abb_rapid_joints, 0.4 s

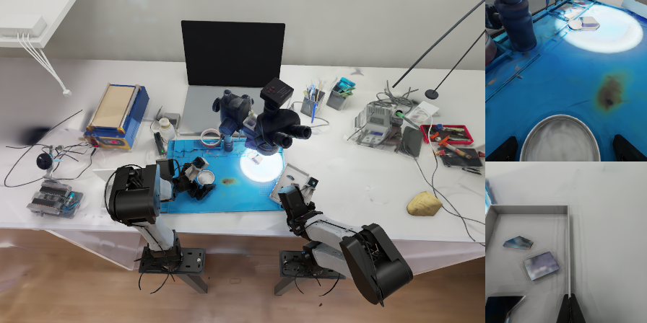R joints 29 64 7 3 33 48, 234 -206 21, 70 -24 -67, -45 -88 -16, 2. L joints 8 95 21 23 47 41, 304 148 27, 53 -66 -53, -78 -63 0, 89. Camera -171 4 928, 52 1 -85, 3 -100 1
T_ROB_R: MoveAbsJ [29.1,63.6,7.2,2.8,33.2,48.2], vmax, fine, tool0;
T_ROB_R: g_MoveTo 1.6;
T_ROB_L: MoveAbsJ [8.2,94.8,21.3,22.8,47.0,41.2], vmax, fine, tool0;
T_ROB_L: g_MoveTo 89.4;

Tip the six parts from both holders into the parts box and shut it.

T_ROB_R: MoveAbsJ [29.1,60.9,8.6,-4.0,33.2,48.2], vmax, fine, tool0;
T_ROB_R: g_MoveTo 0.0;
T_ROB_L: MoveAbsJ [8.2,86.4,23.7,9.1,44.3,41.3], vmax, fine, tool0;
T_ROB_L: g_MoveTo 89.7;
